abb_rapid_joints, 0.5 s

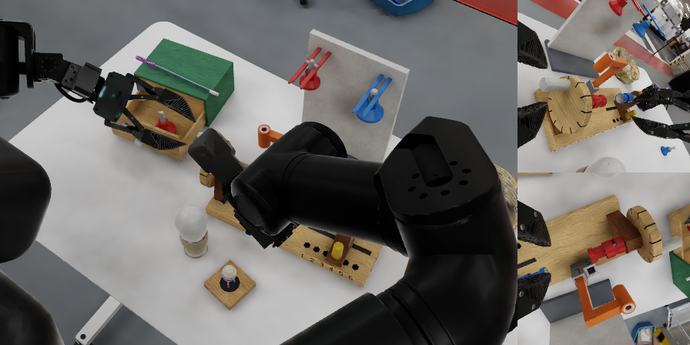R joints -108 -26 128 -114 -90 35 -33, 479 -27 132, 55 24 -80, 83 -29 48, 33. L joints -62 62 -94 -75 29 -35 -25, 505 188 132, 38 -81 -45, -86 -12 -50, 41. Camera 18 -325 967, 47 34 -81, 59 -81 0
T_ROB_R: MoveAbsJ [-107.7,-25.6,127.7,-113.6,-90.1,35.0,-33.2], vmax, fine, tool0;
T_ROB_R: g_MoveTo 33.2;
T_ROB_L: MoveAbsJ [-62.0,62.4,-94.0,-75.1,28.9,-35.0,-24.6], vmax, fine, tool0;
T_ROB_L: g_MoveTo 41.2;

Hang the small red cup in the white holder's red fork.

T_ROB_R: MoveAbsJ [-109.8,-19.3,130.6,-115.8,-73.5,37.0,-28.4], vmax, fine, tool0;
T_ROB_R: g_MoveTo 33.9;
T_ROB_L: MoveAbsJ [-62.1,62.5,-93.9,-75.1,28.9,-34.9,-24.5], vmax, fine, tool0;
T_ROB_L: g_MoveTo 41.6;
